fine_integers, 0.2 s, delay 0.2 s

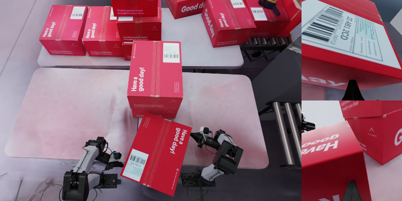R 266 -266 126, 43 89 -13, 86 -45 -25, 0. L 78 156 134, -34 -83 -44, -93 22 29, 0. Camera -17 0 1248, 42 -1 -91, -1 -100 1
26552,-26641,12615,-17102,-7953,-12794,0,7768,15616,13427,14251,-15012,5321,0

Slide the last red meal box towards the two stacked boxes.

27058,-25339,13281,-16595,-8098,-12537,0,6758,15473,14036,14109,-14883,4939,0
